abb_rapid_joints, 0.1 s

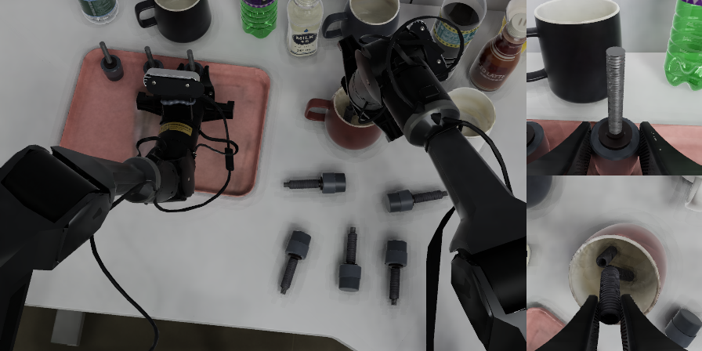R joints 24 120 -99 -8 59 85, 446 -116 129, 29 2 -96, -79 -55 -26, 13. L joints -29 131 -61 -38 -52 15, 503 141 42, 94 1 -34, 1 -100 0, 32. Camera 21 -26 950, 34 4 -94, 12 -99 0
T_ROB_R: MoveAbsJ [24.4,119.9,-99.3,-8.5,58.6,84.8], vmax, fine, tool0;
T_ROB_R: g_MoveTo 13.3;
T_ROB_L: MoveAbsJ [-29.0,131.2,-61.4,-37.6,-51.8,15.3], vmax, fine, tool0;
T_ROB_L: g_MoveTo 31.9;

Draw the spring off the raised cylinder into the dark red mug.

T_ROB_R: MoveAbsJ [23.7,125.1,-98.6,-8.8,52.4,85.2], vmax, fine, tool0;
T_ROB_R: g_MoveTo 0.0;
T_ROB_L: MoveAbsJ [-30.4,132.9,-63.7,-43.7,-51.7,17.4], vmax, fine, tool0;
T_ROB_L: g_MoveTo 17.5;
